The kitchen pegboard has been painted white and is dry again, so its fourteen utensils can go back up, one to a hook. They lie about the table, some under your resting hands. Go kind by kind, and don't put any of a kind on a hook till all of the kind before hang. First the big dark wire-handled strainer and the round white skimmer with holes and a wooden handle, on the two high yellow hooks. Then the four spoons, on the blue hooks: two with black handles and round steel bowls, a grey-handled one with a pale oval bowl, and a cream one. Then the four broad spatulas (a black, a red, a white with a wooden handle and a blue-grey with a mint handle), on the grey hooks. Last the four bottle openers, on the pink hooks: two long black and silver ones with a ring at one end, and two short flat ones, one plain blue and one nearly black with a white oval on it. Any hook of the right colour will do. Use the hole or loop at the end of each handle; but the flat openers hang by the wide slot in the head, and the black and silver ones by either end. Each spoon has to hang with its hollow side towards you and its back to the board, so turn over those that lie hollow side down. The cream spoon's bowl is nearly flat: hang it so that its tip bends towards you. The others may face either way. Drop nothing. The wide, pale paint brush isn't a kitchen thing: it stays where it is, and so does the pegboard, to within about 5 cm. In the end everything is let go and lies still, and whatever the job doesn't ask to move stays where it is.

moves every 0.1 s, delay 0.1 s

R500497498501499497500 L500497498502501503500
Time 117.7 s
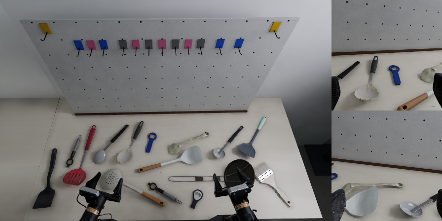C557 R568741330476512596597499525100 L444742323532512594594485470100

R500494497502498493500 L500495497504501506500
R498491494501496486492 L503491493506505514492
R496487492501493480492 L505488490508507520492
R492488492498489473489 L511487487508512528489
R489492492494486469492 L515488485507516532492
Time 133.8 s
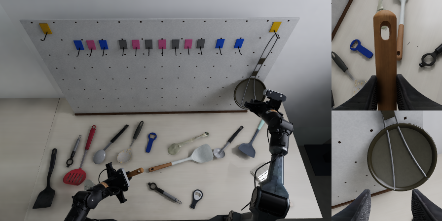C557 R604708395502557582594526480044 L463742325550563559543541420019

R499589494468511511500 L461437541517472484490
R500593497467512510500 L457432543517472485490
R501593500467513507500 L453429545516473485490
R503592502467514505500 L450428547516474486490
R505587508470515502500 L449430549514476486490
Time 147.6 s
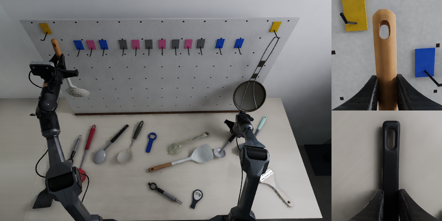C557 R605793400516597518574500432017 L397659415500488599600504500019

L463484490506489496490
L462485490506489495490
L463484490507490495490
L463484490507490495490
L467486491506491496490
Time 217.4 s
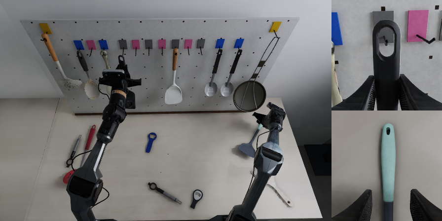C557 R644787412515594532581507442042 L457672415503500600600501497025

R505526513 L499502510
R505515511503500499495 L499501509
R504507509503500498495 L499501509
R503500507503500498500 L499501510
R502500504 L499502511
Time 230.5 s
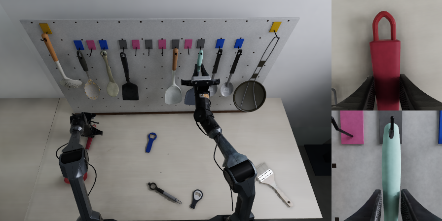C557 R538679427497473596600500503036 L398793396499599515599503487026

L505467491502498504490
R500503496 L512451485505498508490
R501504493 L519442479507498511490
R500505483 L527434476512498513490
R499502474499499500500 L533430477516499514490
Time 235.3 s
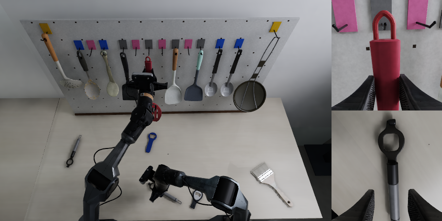C557 R496782320498600501555500583037 L484676414506502600600501494026

R502534503501494500500 L500499509
R501536503501495501500 L501500509
R500533503501496501500 L501500509
R499522503 L500501509
R499514502 L500501509
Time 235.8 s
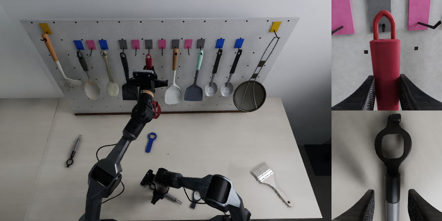C557 R497794321499600501551500586037 L484676418506502600600502494025

R500507501 L499501509
R501504501 L499501510
R502503501500499501462 L499502512
R502503501500500501462 L499503513499499498490
R501503501500499501478 L498505510
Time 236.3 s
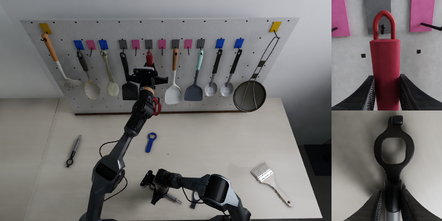C557 R497795321498600501550500586016 L484676423506501600600502494025

R501502501500500500484 L499507505
R501499501500500500484 L499505502
R501496501500500501484 L499502500
R501496501
R501496501
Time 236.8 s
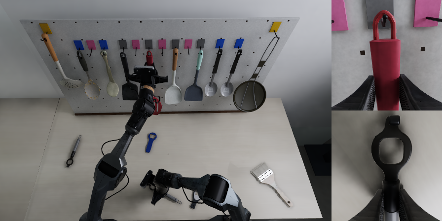C557 R497795321498600501550500587016 L484678425506503600600501494025

R501496501
R501497501
R501497501
R501496501 L499498499
R500496501 L499498499
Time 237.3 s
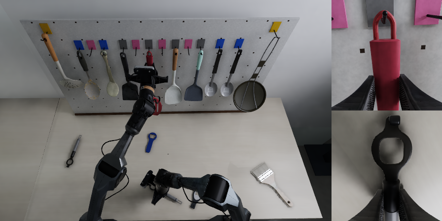C557 R497795321498600501550500587016 L484679425506503600600501494025

R499497500 L499498499
R499497500 L499498499
R499497500
hold
hold
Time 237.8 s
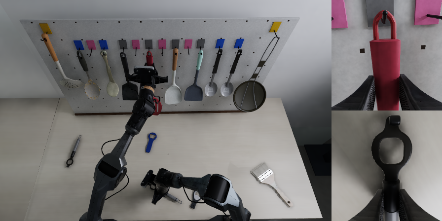C557 R497794321498600502550500587016 L484679425506503600600501494025

hold
hold
hold
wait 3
R499496500 L500500500500500500520
R499492500 L500500500500500500520
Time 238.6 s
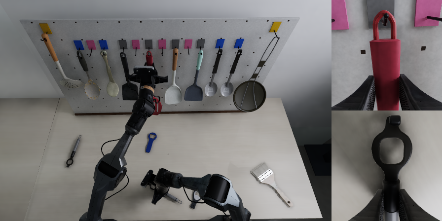C557 R497794321498600502550500587016 L484678424506503600600501494027

R502479501503500502490 L500500500500500500516
R504468503506501504490
R509452507511502508490 L501503497
R514443511515503509490 L500503494
R519436518519506512490 L500503484
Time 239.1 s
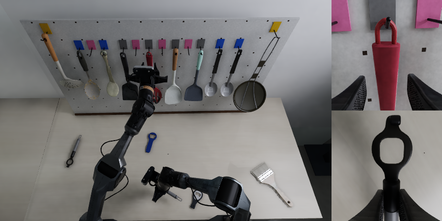C557 R498778324487598512552496585016 L483678423505503600600501495044

R520432524522508515490 L500501476500501501500
R521430531523511516490 L495505466497501504500
R520430537523512518490 L492509459494501507500
R519429544523514519490 L480521458489499512500
R519429548522515519490 L469532461484497516500
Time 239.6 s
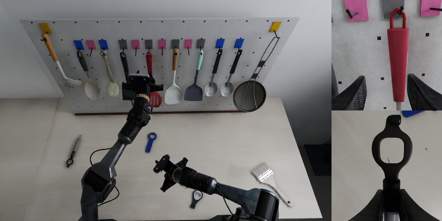C557 R506747336469585543566486574016 L477680410503509600600506496044

R519429551522516519490 L454546467479495520500
R517426553522517519490 L446556472475494521500
R516425555522517518490 L438562477473493519500
R516425557522517517490 L435564479473493518500
R517427558522516516490 L435565481473493515500
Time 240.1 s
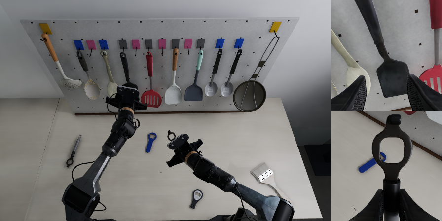C557 R515718357466560572585487551016 L456699397489540591595531498044

R516428559522516515490 L436565482473493513500
R515432562521515513490 L437565483472494510500
R513437564521515511490 L437565483472494508500
R512441567521514510490 L438565484472494506500
R511443569521514510490 L439567485471494504500
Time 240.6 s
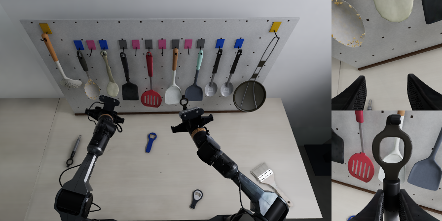C557 R523690382478530593597494525016 L428723390474567569590542494044

R509451569520512508490 L440571486470494501500
R506459567518510507490 L441574486470495498500
R502472559513507504490 L442575487471496494500
R500482552510504502490 L444573488472498491500
R497491538506502500490 L448572491475500488500
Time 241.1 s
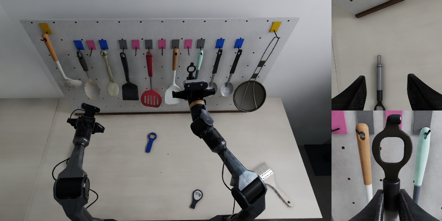C557 R527675406490509599600501510016 L404748385471587539592536487044

R496497528504500499490 L451572492477502485500
R495499517 L461565494481503484500
R495500511 L469559494484503485500
R495500507 L482544496488502489500
R495500505 L491533498492502492500
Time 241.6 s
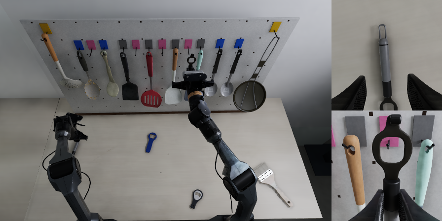C557 R527673415492505600600501508016 L383773381489598514597514480044

R495501504 L499520499495502495500
R495501504 L502511499497501496500
R495501504 L504507499498501497500
R496501503 L504506499
R497501502 L504507499
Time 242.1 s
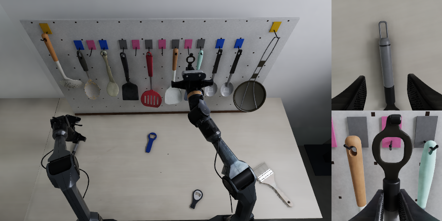C557 R526673415491505600600501509016 L381778381494599511597509478044

L504507499
L503506499
L502504499
L501502500
hold
